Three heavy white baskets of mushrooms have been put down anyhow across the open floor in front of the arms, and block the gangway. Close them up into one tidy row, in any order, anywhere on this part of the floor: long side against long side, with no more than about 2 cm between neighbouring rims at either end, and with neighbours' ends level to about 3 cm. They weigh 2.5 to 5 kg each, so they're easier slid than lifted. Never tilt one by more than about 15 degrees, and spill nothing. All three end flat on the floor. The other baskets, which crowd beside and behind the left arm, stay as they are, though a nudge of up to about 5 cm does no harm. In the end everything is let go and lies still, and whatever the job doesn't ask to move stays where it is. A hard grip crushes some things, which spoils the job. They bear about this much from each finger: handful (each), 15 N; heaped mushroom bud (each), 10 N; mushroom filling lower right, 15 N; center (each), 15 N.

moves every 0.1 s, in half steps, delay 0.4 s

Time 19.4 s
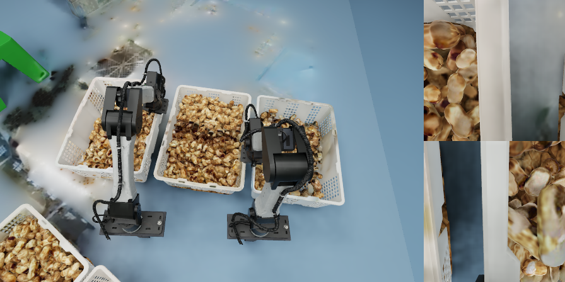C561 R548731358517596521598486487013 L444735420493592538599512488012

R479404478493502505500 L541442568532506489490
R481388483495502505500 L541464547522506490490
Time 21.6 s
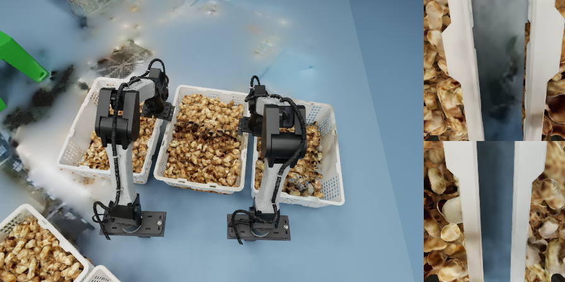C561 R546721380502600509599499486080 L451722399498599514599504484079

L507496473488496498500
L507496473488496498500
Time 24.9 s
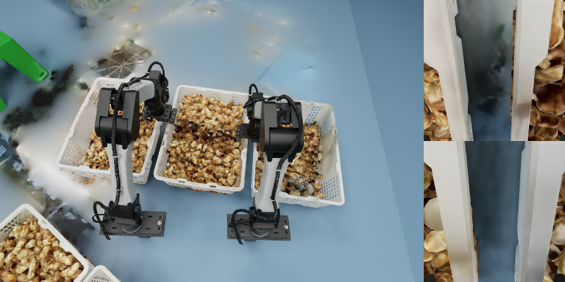C561 R545731378501600505599499486084 L453724396504599509599497485091

R497494516506500499473 L500540490494500499470
R491494517506500499484 L510540488492500499482
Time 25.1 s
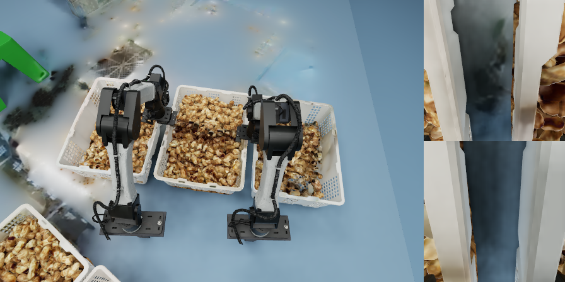C561 R545733378501600504599499486084 L453726395504600508599497485091

R491494517504500499483 L513540486492500499483
R493494515505502497489 L513540484492500499492
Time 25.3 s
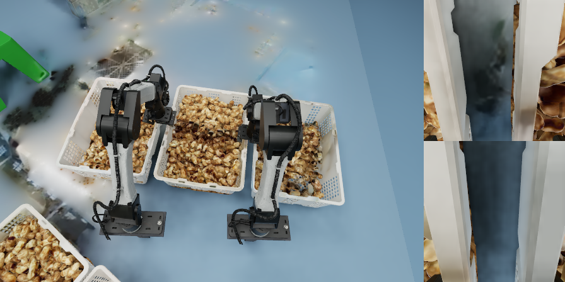C561 R546733378501600504599499486068 L453726395504600508599497485076

R493494515505502497486 L515540484492500499488
R493494515505500497490 L515540484492500499492
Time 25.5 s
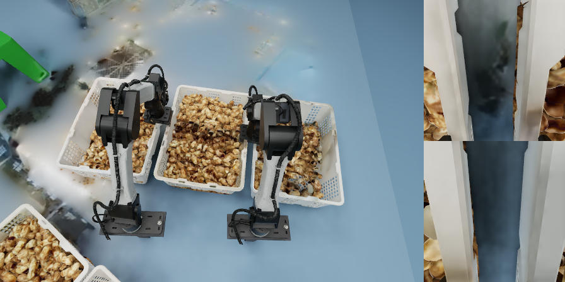C561 R545733378500600505599501486055 L452726395504600508599497486057

R493494515505502497486 L515542484492498501488
R493494515505500497489 L515540484492498501492
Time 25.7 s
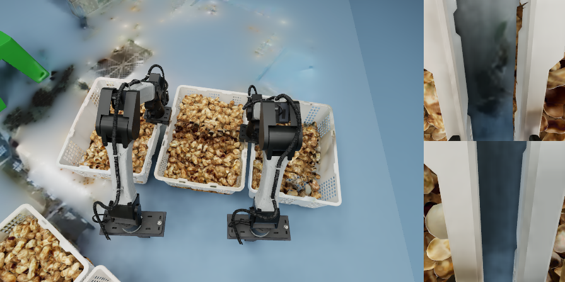C561 R544733378500600505599501487047 L453726395504600508599497485047

R493494515505502495485 L513540484492498501488
R491494517505502497487 L513542484492498501492
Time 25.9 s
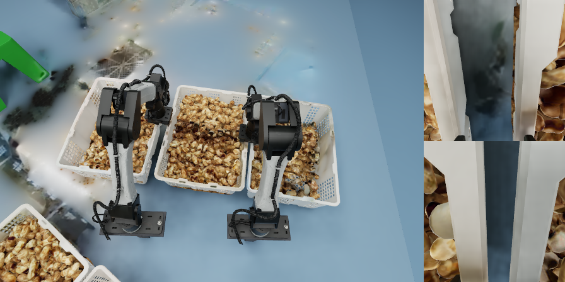C561 R544733378499600505599501487042 L454726395505600508599497484040

R493496517505502497477 L505540485492496501483
R497496516505502497479 L500542486492496501487
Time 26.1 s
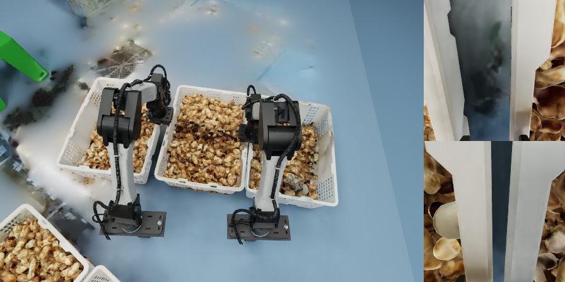C561 R543732378499600505599502487038 L455726395505600508599497484033

R498496502499502496517 L496542475488496502531
R498496489492502497517 L494542464481496503537
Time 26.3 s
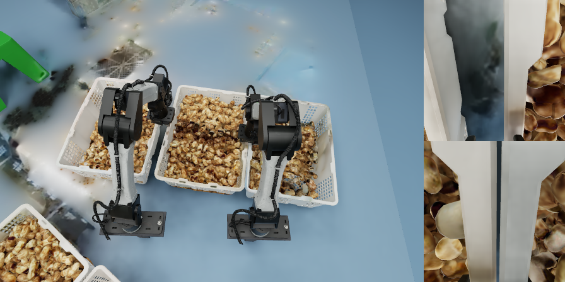C561 R543732378499600505599501486034 L456726395505600508599497484025

R497462493495502495514 L494514464482496501520
R498424500 L493486468484498501500
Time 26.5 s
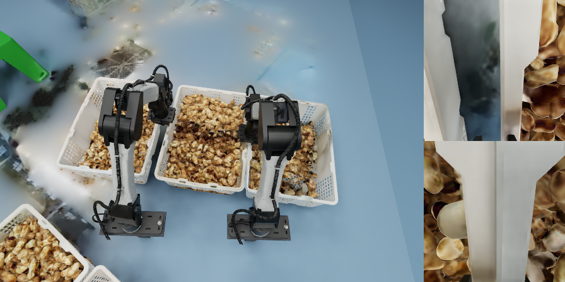C561 R543732378499600505599501486032 L456726395505600508599497484015

R496400497 L492458466484496501500
R498380500499500496500 L490432474486496502500
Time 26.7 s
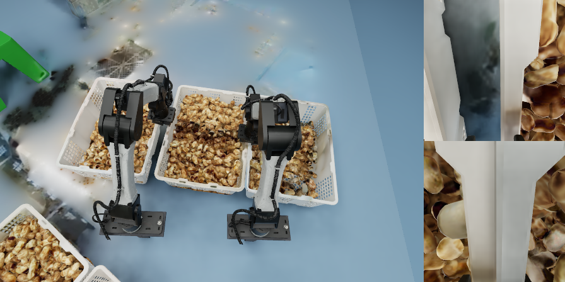C561 R543732378499600505599501486041 L456726395505600508599497484037

R498366514507498495523 L494404497498496500523
R498362526513498496523 L500390514506498499523
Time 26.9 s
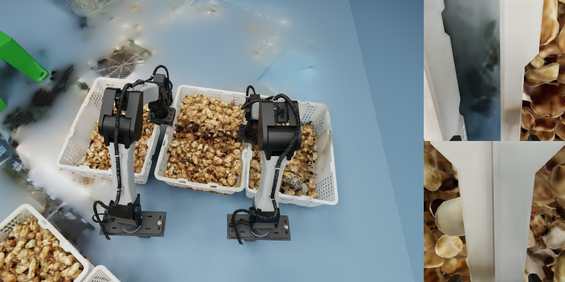C561 R543732377499600502599501486048 L456726394505600507599496484047

R497396520511500496511 L499426508504498499512
R497428508507500495500 L497466493
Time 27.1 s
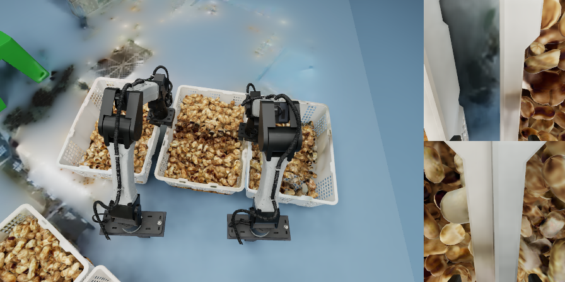C561 R543727377499600501599501485048 L456724392504600503599496484047

R497458495 L495500481490498500500
R497468493 L495512479488498502500
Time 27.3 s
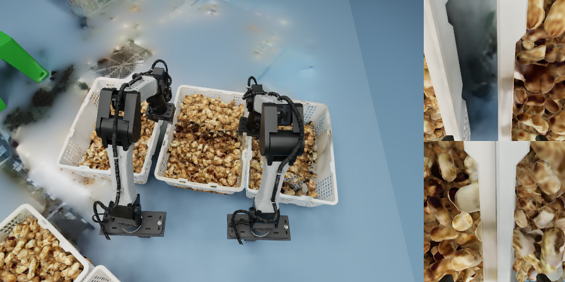C561 R543719379499600503599501485064 L456716394504600505599496484063

R498468500 L496512485490498500500
R498466502505498497500 L496510489492498501500
